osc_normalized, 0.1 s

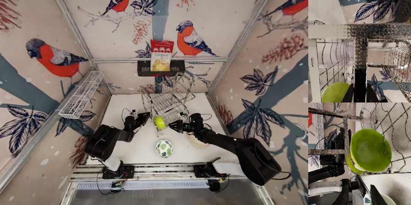R 266 -60 146, 25 93 -28, 3 -30 -95, 31. L 372 108 146, 71 -70 -10, 6 -8 100, 19. Camera -48 62 797, 64 0 -77, -1 -100 -1

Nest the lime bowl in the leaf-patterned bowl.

[0.054, 0.033, -0.038, 0.028, 0.086, -0.009, 0.30, 0.000, 0.000, 0.000, 0.000, 0.000, 0.000, 0.88]
